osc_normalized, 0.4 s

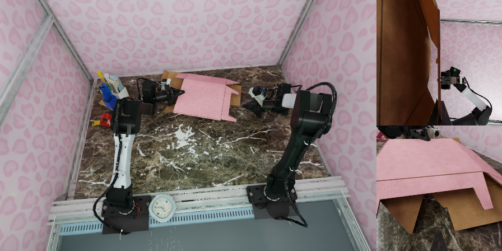R 415 -272 61, 41 81 -41, 88 -47 -3, 0. L 529 32 71, 19 -98 -5, 7 -3 100, 3. Camera -164 39 869, 52 -2 -85, -8 -100 -3

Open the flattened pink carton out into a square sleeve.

[-0.003, 0.001, -0.002, 0.002, 0.002, 0.003, 1.00, -0.020, 0.006, 0.048, -0.006, -0.053, 0.014, 1.00]
